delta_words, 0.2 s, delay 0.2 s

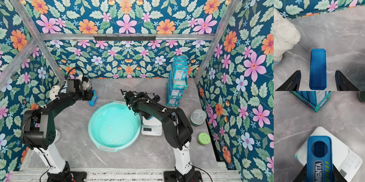R 87 793 473, 46 81 36, 57 4 -82, 33. L -332 781 610, 16 71 69, 97 0 -23, 60. Camera 905, 0 78 63, 100 0 0

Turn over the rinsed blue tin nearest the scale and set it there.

R right 2 down 5 near 5 tipnear 2 open 21 L right 0 open 1
